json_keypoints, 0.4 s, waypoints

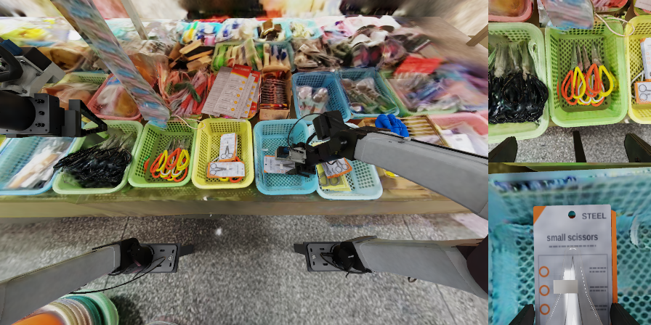R 296 -174 90, 17 49 -86, 99 -6 16, 63. L 277 353 328, 47 -2 -88, -2 -100 2, 92. Camera 54 -11 575, 46 0 -89, -1 -100 -1
{"right": {"points": [275.8, -232.4, 192.6, 254.7, -171.1, 83.3, 336.9, -176.2, 96.4]}, "left": {"points": [220.9, 355.2, 434.6, 275.8, 296.5, 329.3, 277.8, 408.6, 327.6]}}

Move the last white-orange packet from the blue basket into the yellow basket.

{"right": {"points": [265.8, -236.9, 200.0, 250.6, -172.0, 93.2, 325.3, -176.5, 107.0]}, "left": {"points": [220.8, 355.1, 434.8, 275.9, 296.4, 329.6, 277.9, 408.6, 327.8]}}
